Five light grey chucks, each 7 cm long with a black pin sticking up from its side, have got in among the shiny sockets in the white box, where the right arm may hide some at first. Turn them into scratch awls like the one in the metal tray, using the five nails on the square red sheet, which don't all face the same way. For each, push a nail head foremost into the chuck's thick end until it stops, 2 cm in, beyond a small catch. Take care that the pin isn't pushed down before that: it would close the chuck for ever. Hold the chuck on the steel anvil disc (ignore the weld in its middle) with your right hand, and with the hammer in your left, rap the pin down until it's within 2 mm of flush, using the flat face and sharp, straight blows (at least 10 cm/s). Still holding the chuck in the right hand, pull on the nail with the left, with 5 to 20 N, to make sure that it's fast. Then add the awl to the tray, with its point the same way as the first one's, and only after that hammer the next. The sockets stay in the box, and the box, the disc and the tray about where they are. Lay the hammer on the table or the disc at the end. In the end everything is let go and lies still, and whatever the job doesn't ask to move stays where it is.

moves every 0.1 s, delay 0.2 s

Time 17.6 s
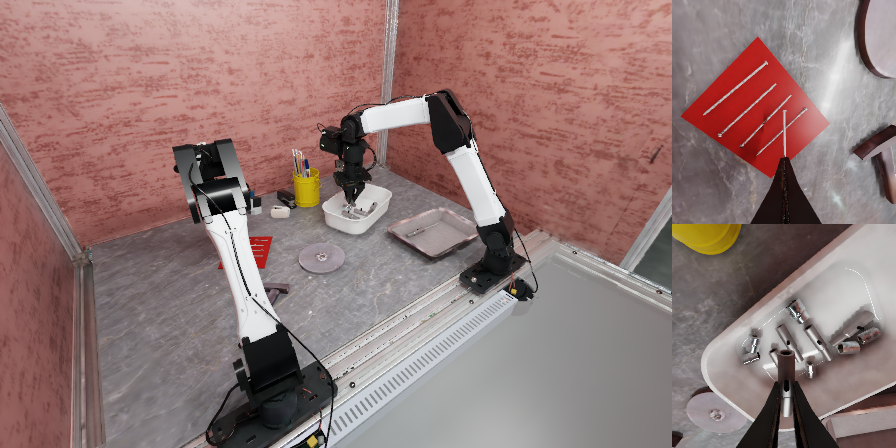C533 R511619462495599514588498547015 L436626423534594501564477427001

R472479449502448508490 L513490506518542483500
R472480449502448508490 L510491509517535488500
R472480449503448509490 L512490505512522490500
R471480449503449509490 L513488503508513491500
R470486452504456510490 L514488500505506491500
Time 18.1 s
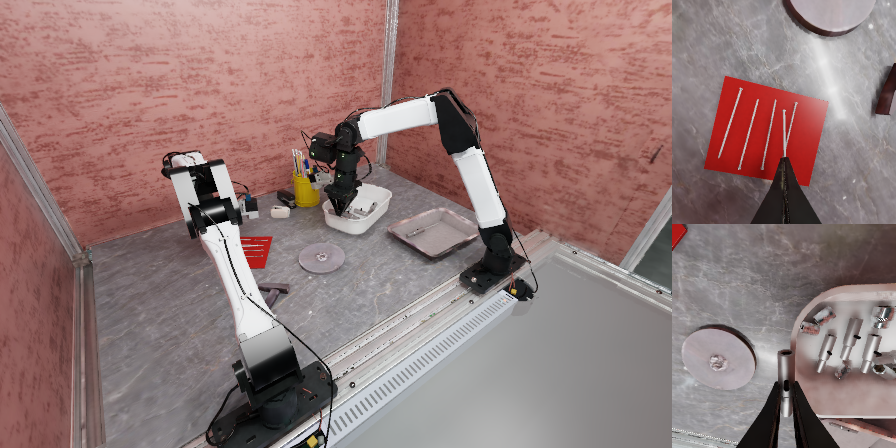C533 R503619443486599506545501589015 L435627425544590496518487403001

R469492456504462511490 L513488501504502492500
R473506461503474509490 L512490502503500492500
R477518465502484508490 L512490502503499492500
R485521472500492505490 L511490502502499493500
R491521478499496502490 L508492502502499495500
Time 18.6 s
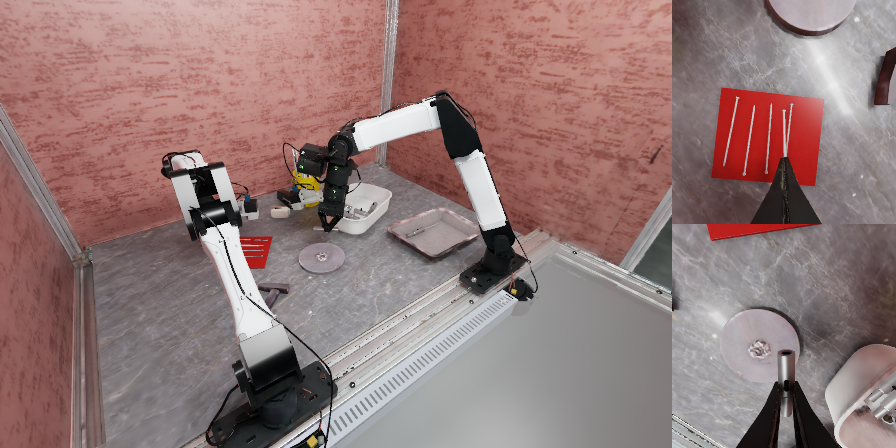C533 R496622427479598502504499600015 L437626424547588496512489401001

R492511487 L505493502502499497500
R493502493 L503495502
R494496495499500503490 L501496501
R495495495 L500497501
R495495495 L499497501
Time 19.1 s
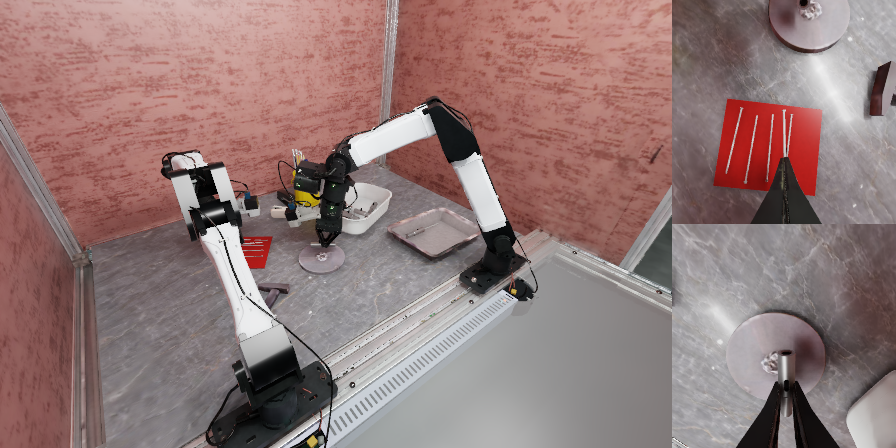C533 R494629423479598501501500600015 L439625425551586498513490401001

R495495495 L498496501
R496495495 L498496501
R496496495 L498496501
R497496497 L498496502
R498496499 L498498502
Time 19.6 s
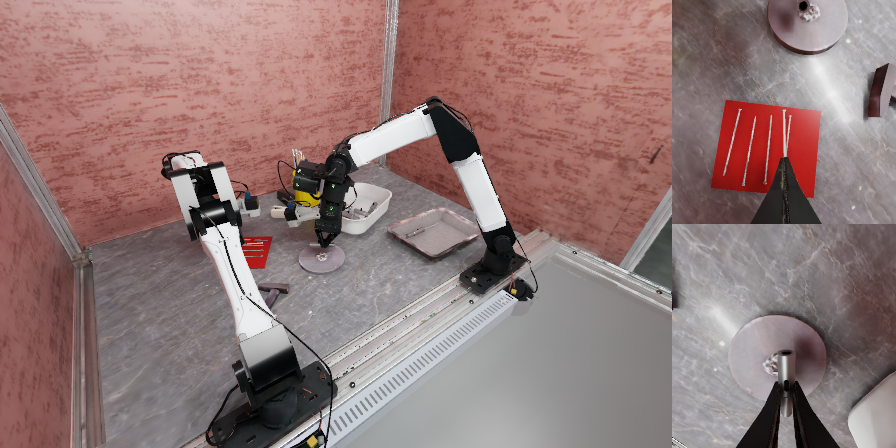C533 R494629422479598500501500600015 L439625425552586497513489401001

R499496500 L498501501
R499496500 L499501501
R499496501
R499496501
R499496501
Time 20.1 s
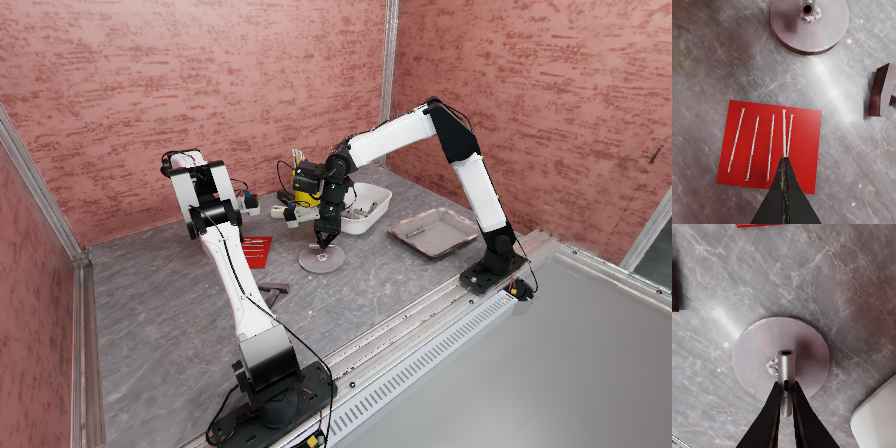C533 R494629421478598499501501600015 L439624425551586499513491401001

R499497501
R499497501
R499497501
R499497501
R499497501
R499497501
R499497501
R499497501
R499497500
R499498500
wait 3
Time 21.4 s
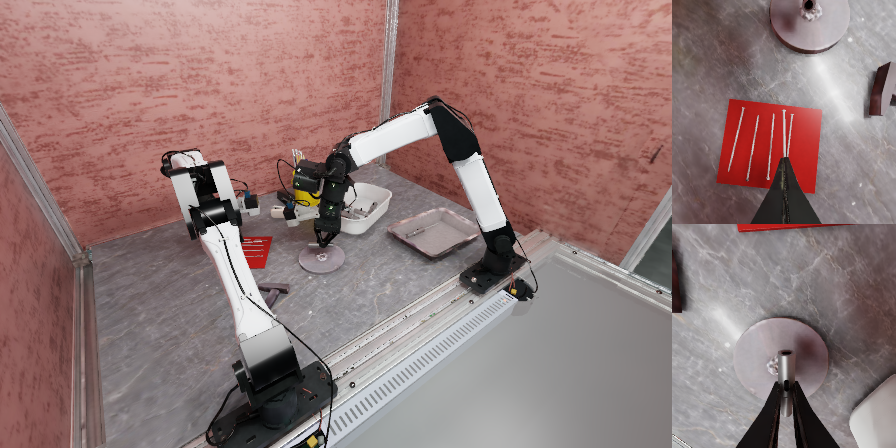C533 R493628421477597500501501600015 L439624425550586498513491401001

hold
R499503499500500501490
R497505499501500502490
R499512497
R502519494
R507523493
R507523494500500498490
R506518496
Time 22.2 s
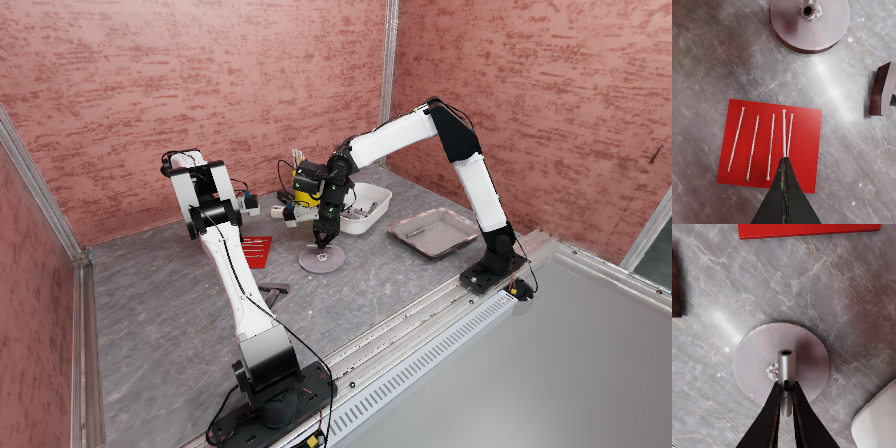C533 R493631421475597500500500600015 L439624425550586498513491401001

R505514498500500498490
R506514498
R506513498500500497490
R507513498500500497490
R507513498500500497490
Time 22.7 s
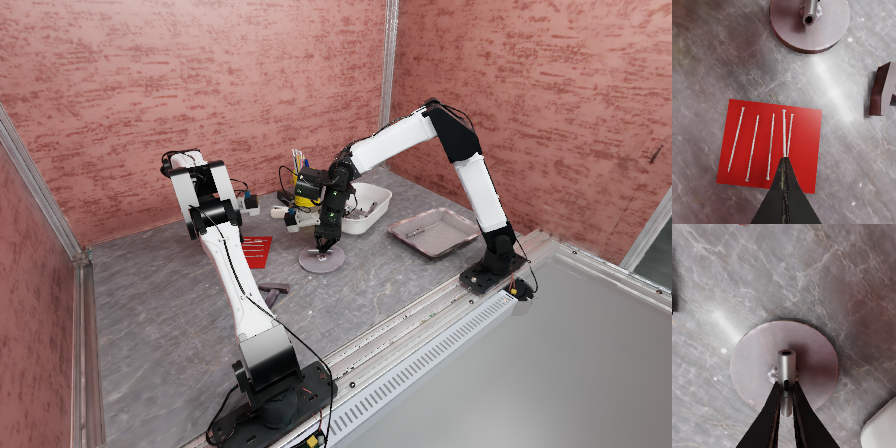C533 R493632420475597500500500600015 L439624425550586498513491401001

R507512498500500496514
R507509498500500496513
R503504498500500498511
R502502499
R495497500500500504500
R487492501500500510500
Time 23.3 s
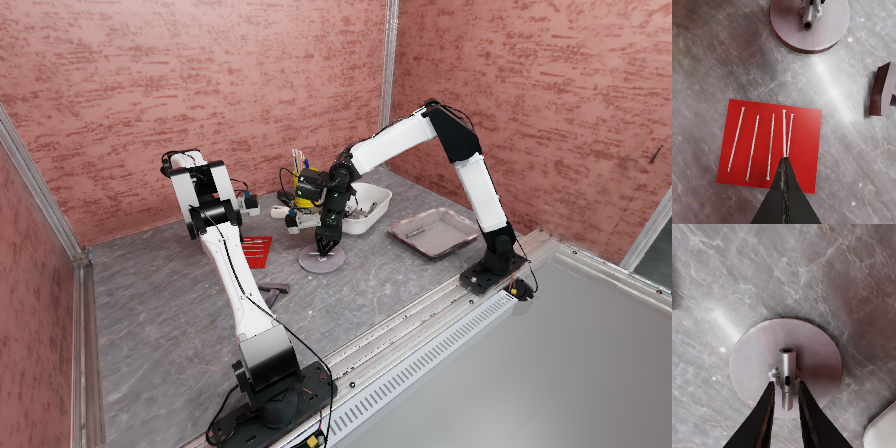C533 R494633420475597500500500600027 L439624425550586498513491401001

R481483502501500523500
R477473502501499535500
R479466502501499545500
R475461503502499552500
R479463504502499554500 L502501503502500501500
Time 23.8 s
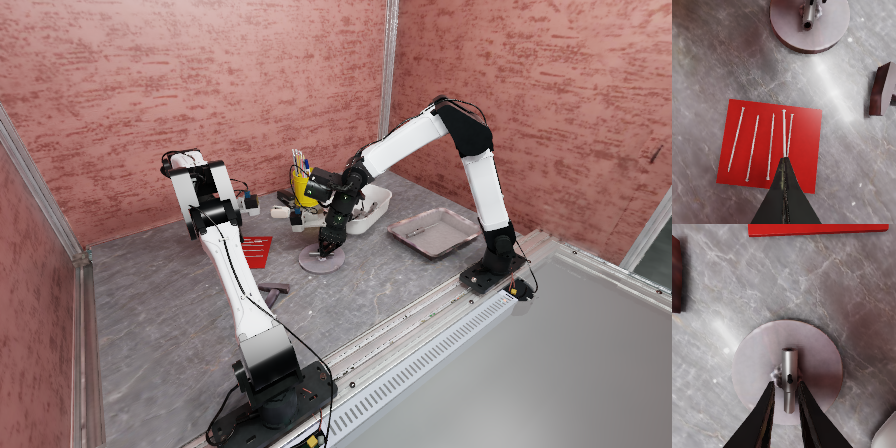C533 R494632419455590500499499600027 L439624425550586498513491401001

R483463506502499554500 L505503506504500502500
R488470506502500548500 L517502503505500502500
R491473505501500543500 L526500502506500503500
R491483504501500532500 L536498500505500502500
R493497504500500521500 L538497501505500502500
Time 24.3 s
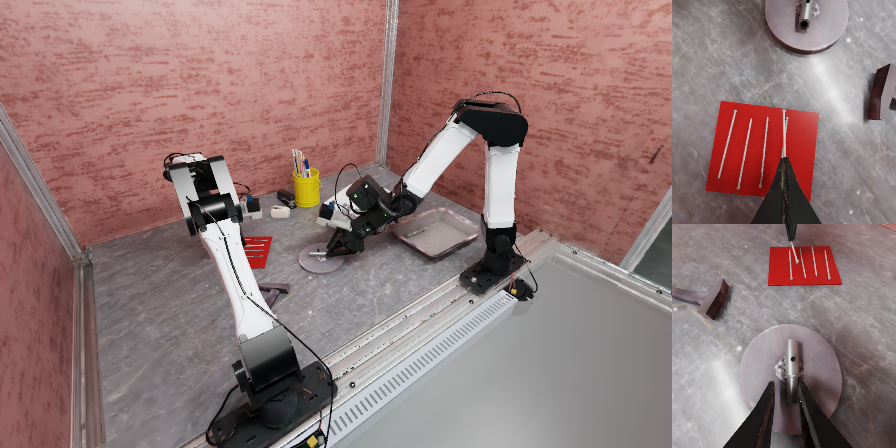C533 R498632418419559500499498600027 L443626422551586497513489402001

R496507503499501511500 L534502504504501501500
R499511503498501505500 L530507505502502500500
R499505503499501503500 L525511509502503499500
R498502503 L522513509502504499500
R499501503499501502473 L517511508502503499500
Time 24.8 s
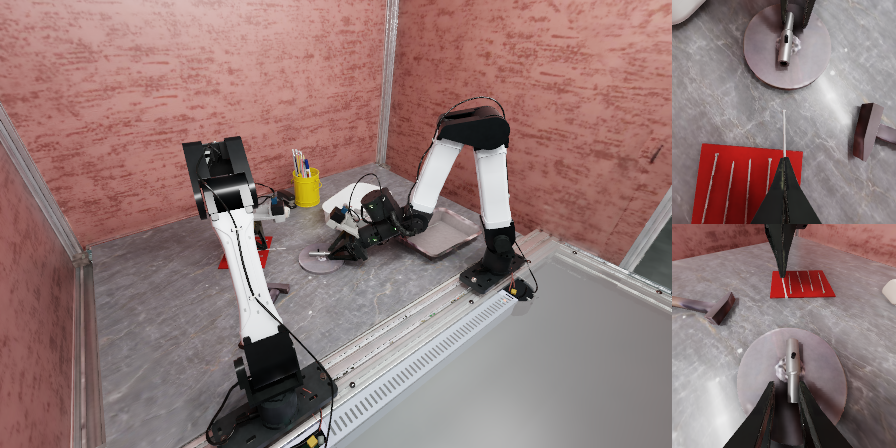C533 R498635418413549500499499600027 L458627419549587495509489401001

R499501503499501502473 L514510507502503499500
R500502503499501502489 L511510506502502498500
R500503503500501501490 L510511506
R500503503500500499490 L509510504501502498500
R501504503500500496490 L509508504
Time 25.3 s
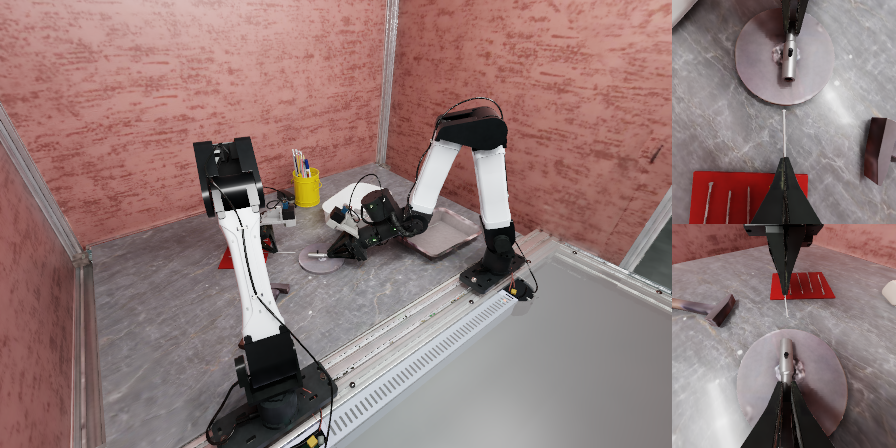C533 R498635418412547500500499600011 L463630420548587494505490401001

R501504502500500496490 L507507504
R501504501500500496490 L506507503
R501504501500500496490 L505506502
R501504501500500496490 L505506502
R501504501500500496490 L505505503
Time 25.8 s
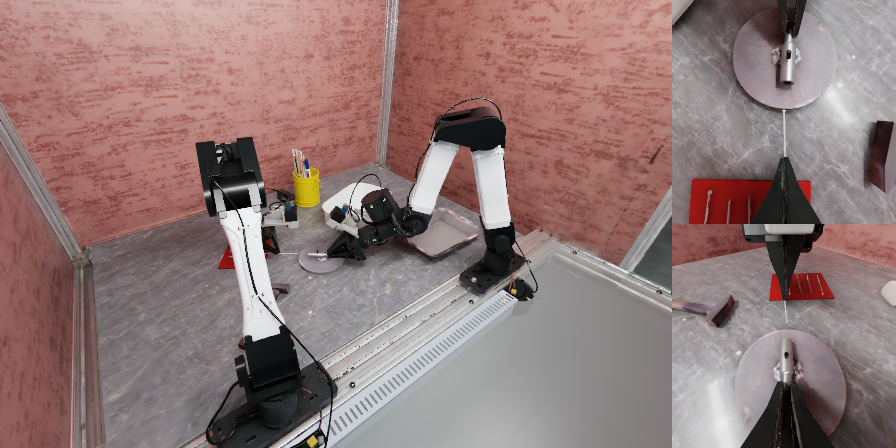C533 R498635419412547500500500600011 L464631421548587494504491401001

R502504501500500497490 L504505503
R503504500500500497490 L504504503
R503504500 L503504502
R503504500 L502505501
R503504500 L501505500
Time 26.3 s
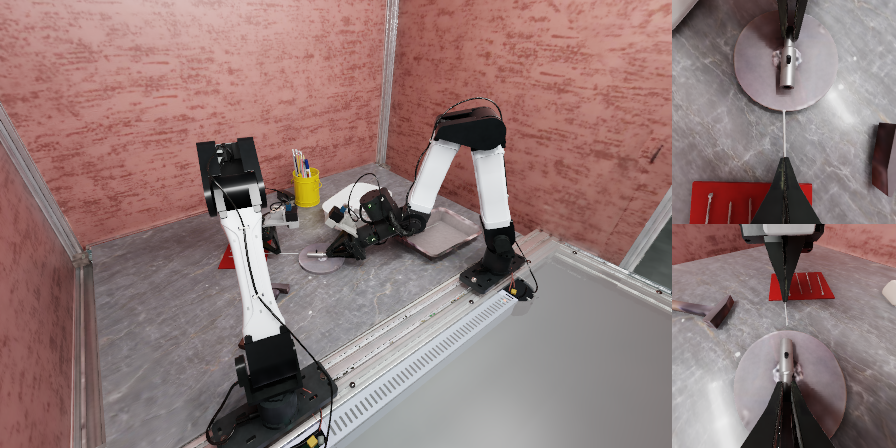C533 R497635419412548500500500600011 L465630421549587495504492400001

R503504500 L500505500
R503504500 L500503500
R503503500
R503503500
R503503500
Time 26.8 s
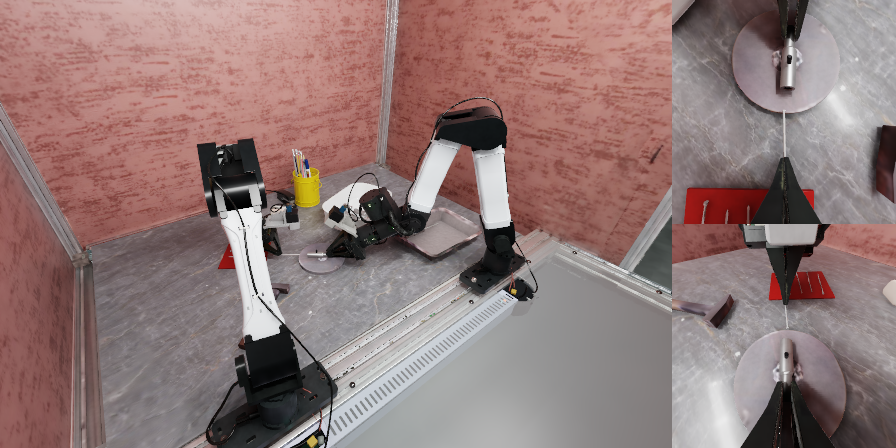C533 R497635419413548499499500600011 L465632421550586494504491401001

R502504500
R502503500
R502503500
R502503500
R502503500
R502503500
R502503500
R502503500
R502503500
R502503499
R502503499 L503499500
R502503499 L506499500499502500500
R501502499 L508499499
R501502499 L509499499499503500500
L506500496
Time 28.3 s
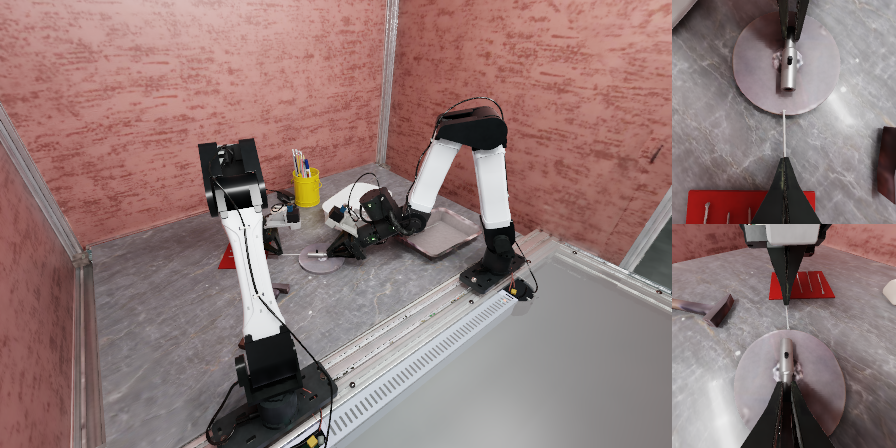C533 R497635419413549499499500600011 L466631422550587494503492400001

L503500496
L501500496
L500500496
L500500496
L500500496
L500500496
L500500497
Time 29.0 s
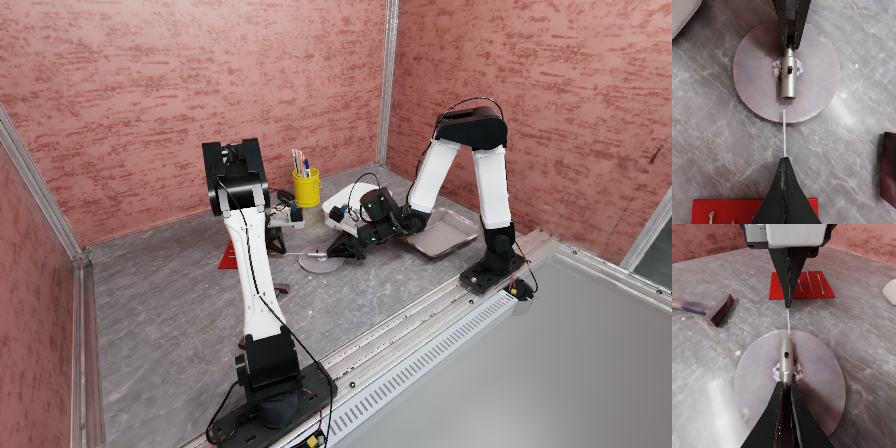C533 R497635419413549499499500600011 L468631422550586493501491400001

L499501498
L499501498
hold
hold
hold
L500501499
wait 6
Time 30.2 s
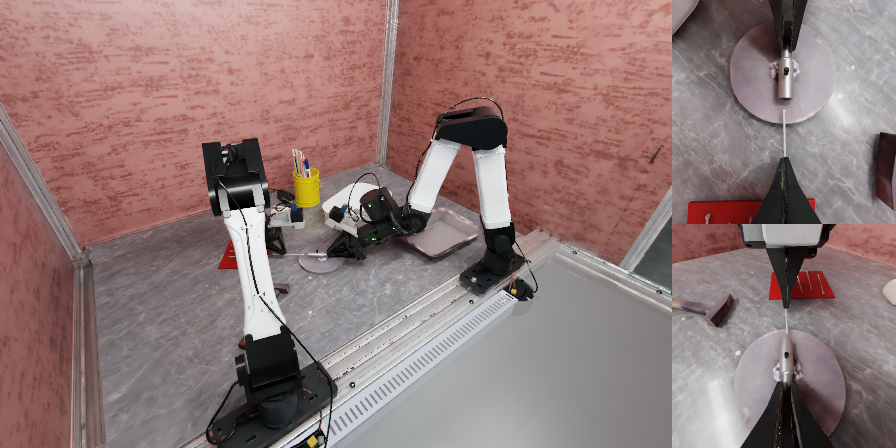C533 R497635419413549499499500600011 L468631421550586492501490401001

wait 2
L503500501
L507500501501502500500
L511500502501503500500
L514498504502504501500
L515498504502504501500
L514498504502504501500
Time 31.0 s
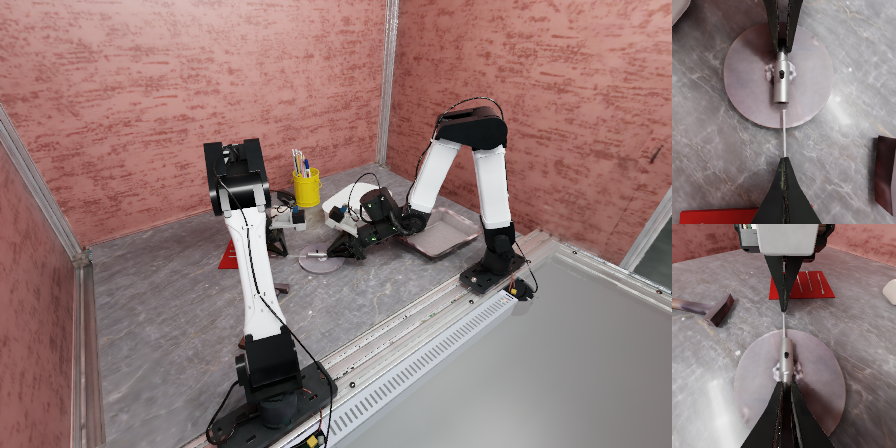C533 R497635419413549499499500600011 L471632420550586490499489401001

L519495502501503497500
L526493501500504495500
L533491500500505493500
L540490499499505490500
L541489499499505490500
L541489498499505489500
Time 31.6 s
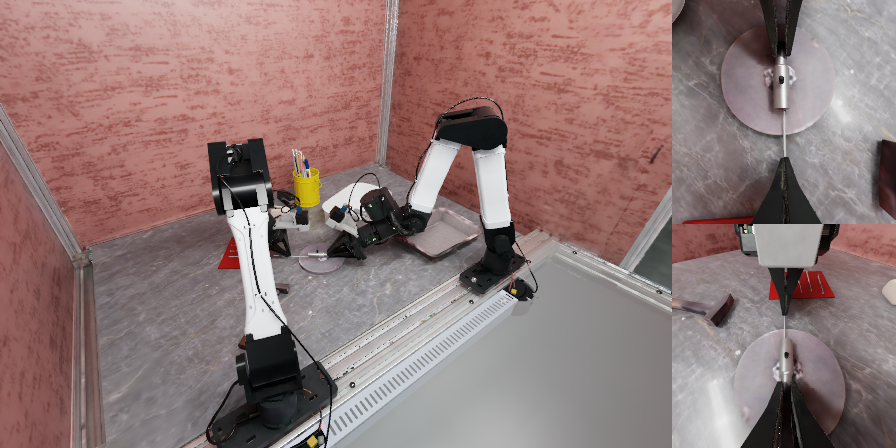C533 R498635419412548500499500600011 L471633421549587489497489401001

L541489498499505489500
L541489498499505489500
L541489498499505489500
L541489498499505489500
L541489498499505489500
L541489498499505489500
L541489498499505489500
L541489498499505489500
L521492499500502494500
L501496501501499498500
L492495500501497499500
L484495500501495499500
L486494500502495499500
L488494500502495499500
L499495500502497499500
L505495502
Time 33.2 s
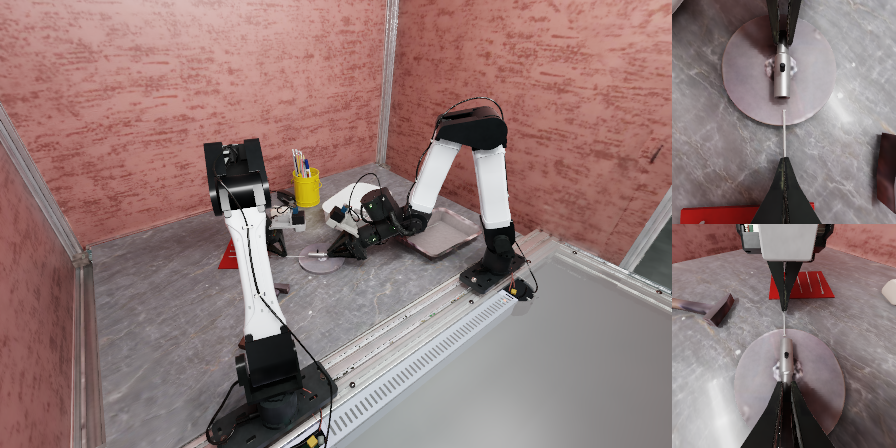C533 R498635419412548500499500600011 L467633420549587491501489401001

L504495503
L503495504
L502495505
L502495505
L502495505
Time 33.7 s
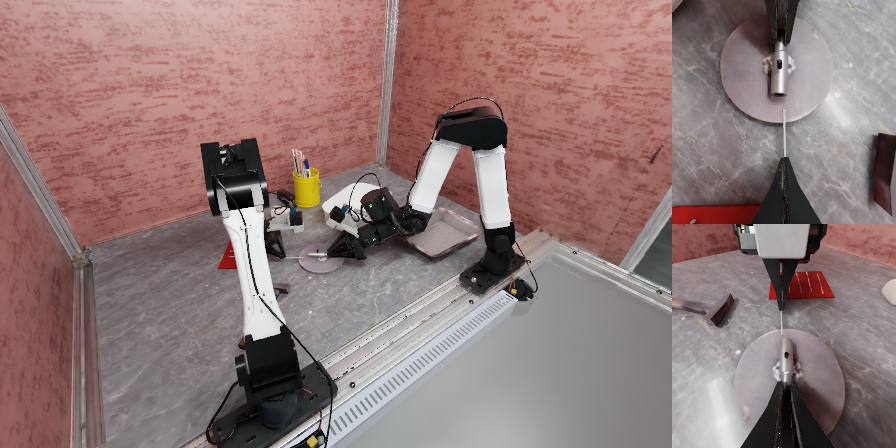C533 R498635419412548500499500600011 L468633419551586491502489401001

L502495505
L502495504
L500495504
L499495502
L498495501
L499496500
L499497500
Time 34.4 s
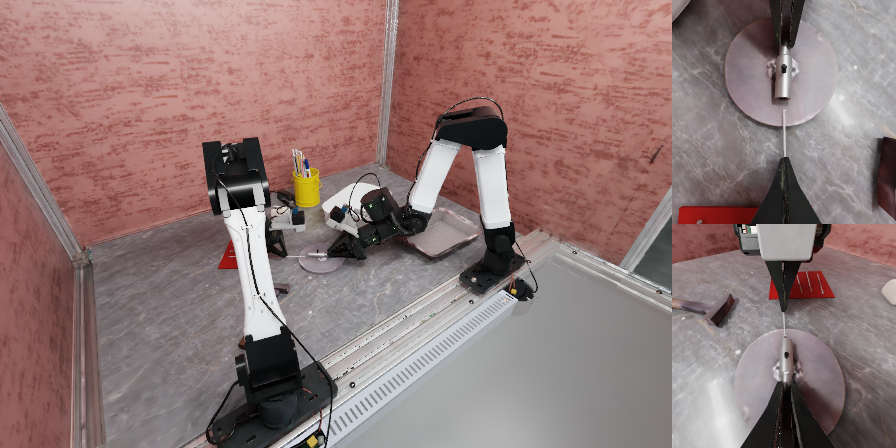C533 R498635419412548500499500600011 L469633420550587493503491400001

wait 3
L504500500499501499500
L508500500499502499500
L511500500499503499500
L514500501499504499500
L515500501499504499500
L514500501499504499500
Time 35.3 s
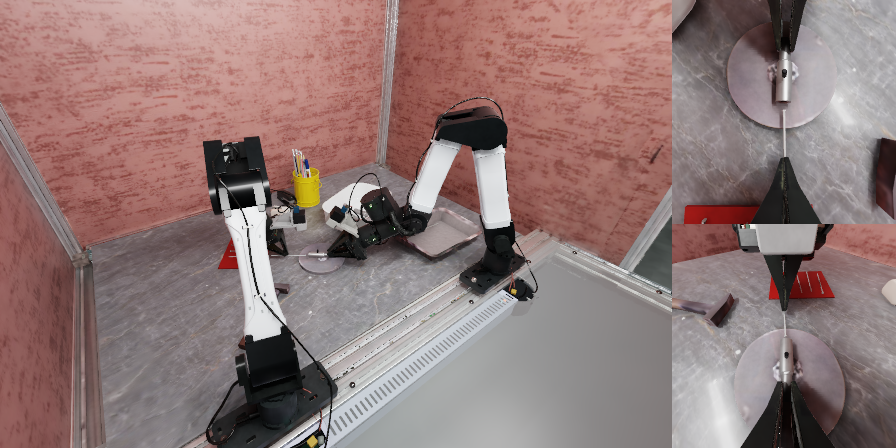C533 R498635419412548500499500600011 L471632421549587493501491400001

L518499499499504497500
L524498498498504495500
L530497497498505492500
L536496495497505490500
L530496495497503490500
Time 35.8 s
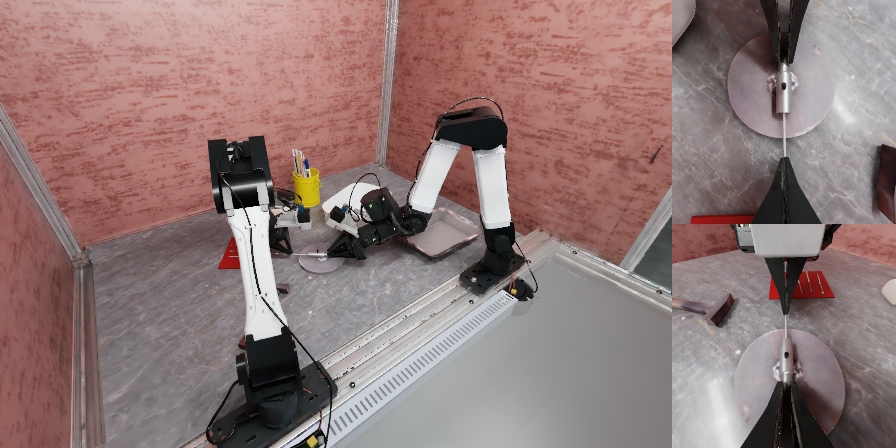C533 R498635419412548500499500600011 L474631421549587491497491400001

L525496494496502490500
L522496494496501490500
L522496494496501490500
L522496494496501490500
L522496494496501490500
L522496494496501490500
L521496494496501490500
L521496494496501490500
L521496494497501490500
L512498496497500494500
L502501498498500497500
L502501498498500497520
L503501498498500497520
L502502499499500498515
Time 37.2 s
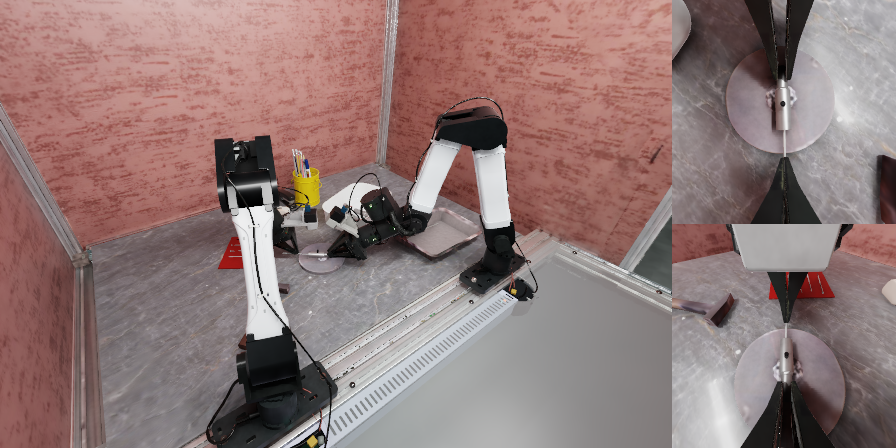C533 R498635419412548500499500600011 L477631421550586490495491401005

L494506503
L488507505502499503500
L486508505502498503500
L488508505502499503500
L489508505502499503500
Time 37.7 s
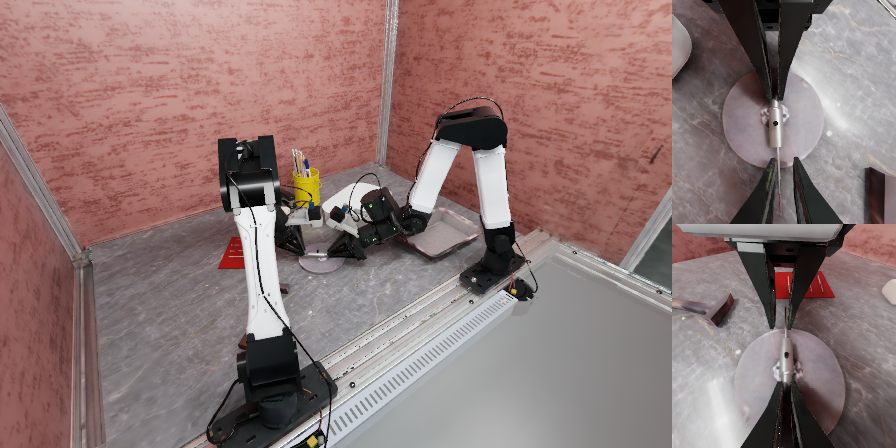C533 R498635419412548500499500600011 L481629419554583486493488401020

L490503501500500503500
L492498497498500502500
L488485500500499502511
L483474502502498502511
L478472499505487504510
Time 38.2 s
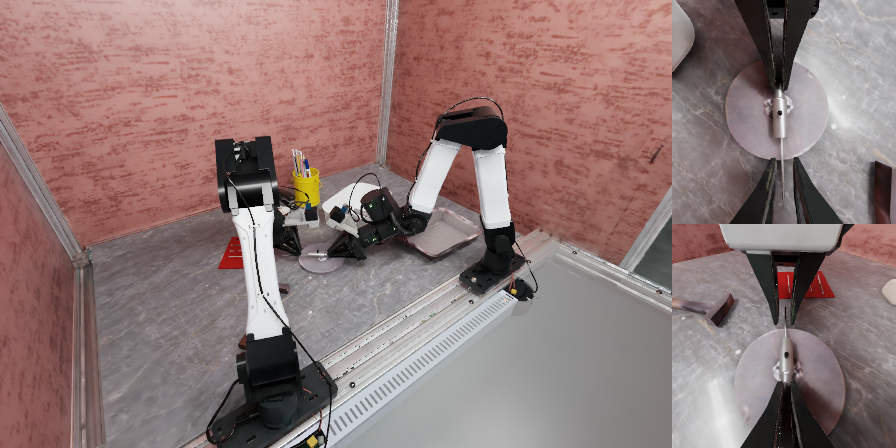C533 R498635419412548500499500600011 L478629421553584489495490401024

L476473495508476505500
L479479479507460506506
L480481475508449507500
L481488470505441507506
L479493470503437507500
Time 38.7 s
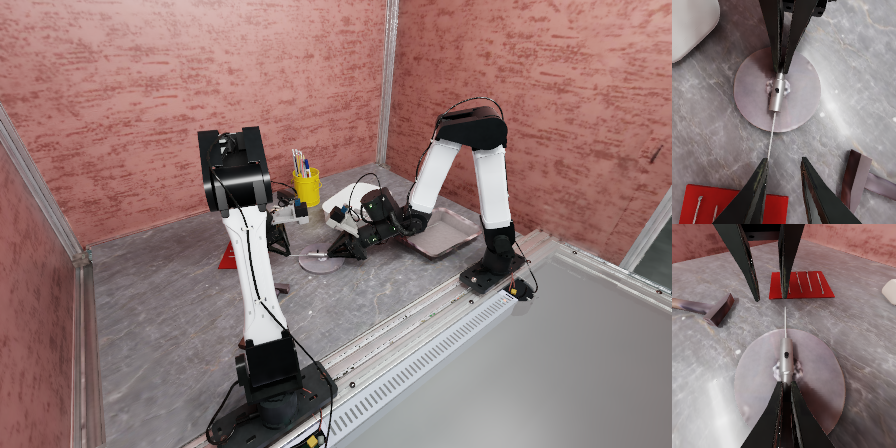C533 R498635419412548500499500600011 L471624412550587505526491404037

L479497468501435506505
L480498465501434505500
L482501465501442503500
L482503466502451501500
L484506475502467500500
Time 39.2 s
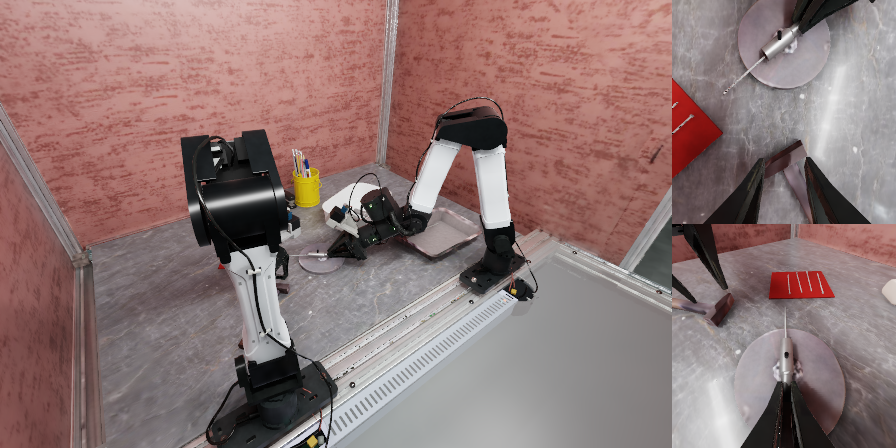C533 R498635419412548500499500600011 L466625391530591530584490446043

L486507481502479500500
L490502494503489501500
L493499501504494502500
L494495505504497503500
L495495505504498503500
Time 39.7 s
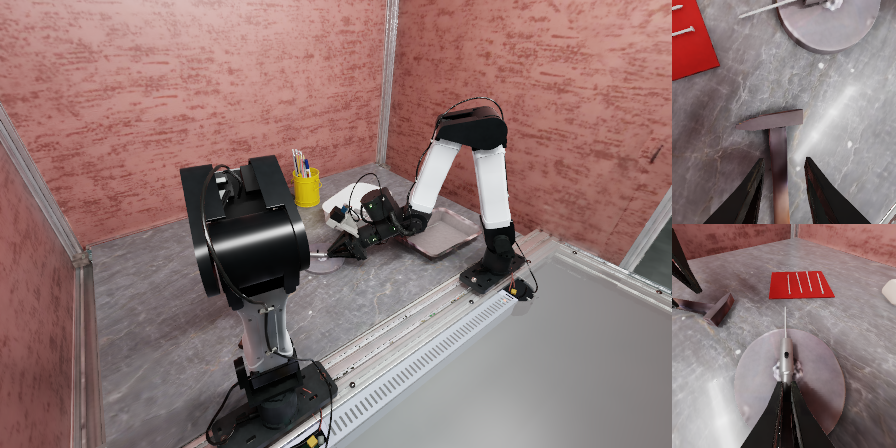C533 R498635419412548500499500600011 L462629381523591534595487471043

L495495505504498503500
L495495505504498503500
L496496504504498503500
L497498502502499502500
hold
hold
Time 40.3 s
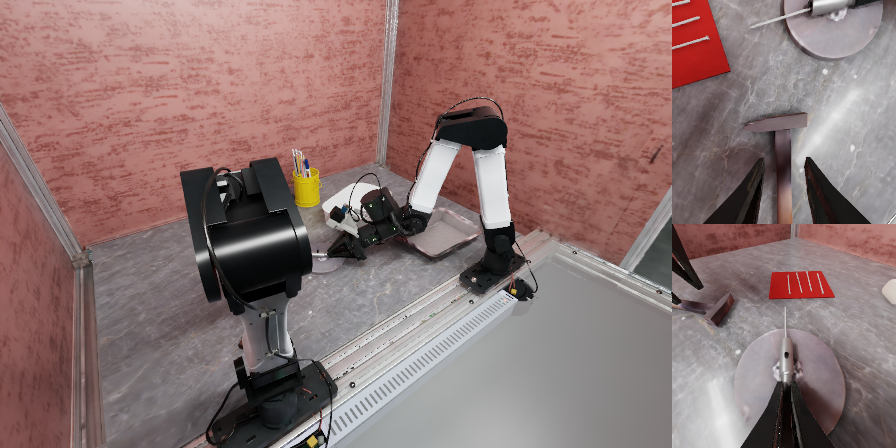C533 R498635419412548500499500600011 L461627382520590538596490473043

hold
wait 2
L499504500501500500500
L497506501503500501500
L497513501
L498518502
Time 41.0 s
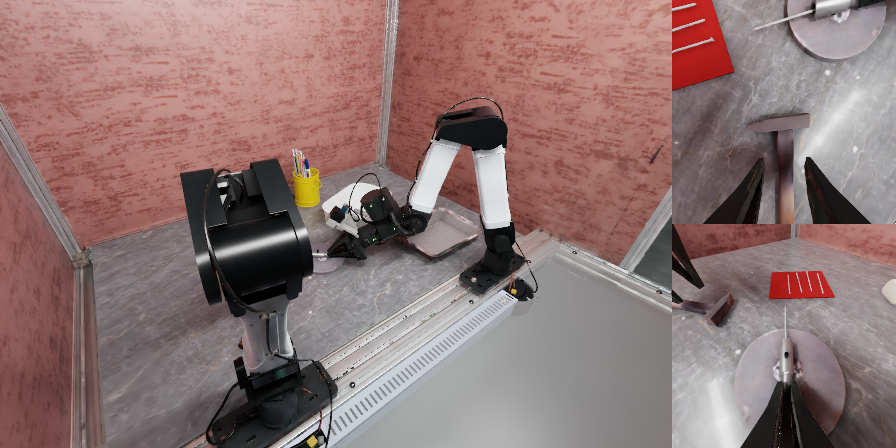C533 R498635419412548500499500600011 L461628382519590539596491473043

L500520500500501500500
L502520497498501499500
L501512498
L500506500
L500502501
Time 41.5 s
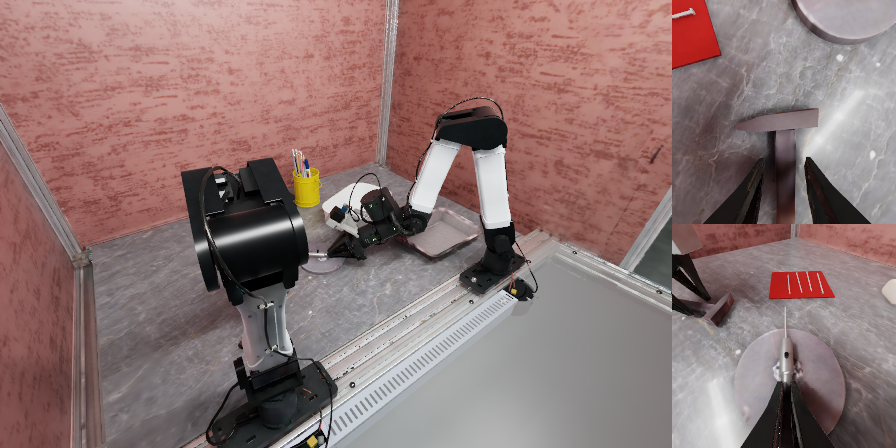C533 R498635419412548500499500600011 L461635381519591538596490474043

hold
L501502499500502500460
L501503499500502500460
L501502499500501500477
L501502498499501500480
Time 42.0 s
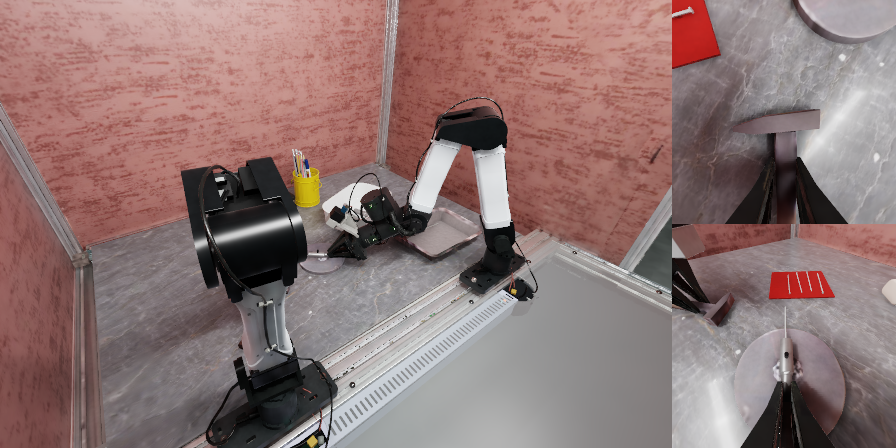C533 R498635419412548500499500600011 L460635381519590539596491474021

L501502499499501500480
L501503498499501500480
L501502499
L501502499
L501502498
L501502499
L504498493497501498490
L506493488494501497490
L505478490495501498490
L503462493497500499490
L499453508505505506490
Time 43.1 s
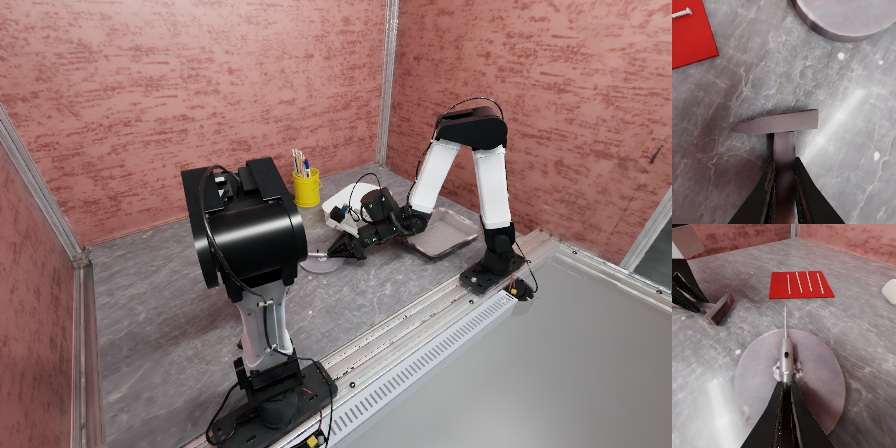C533 R498635419412548500499500600011 L461635380521591536596489472021

L493449526515511514490
L495457536521519521490
L499464540524526526490
L501467543527531529490
L502468543528533531490
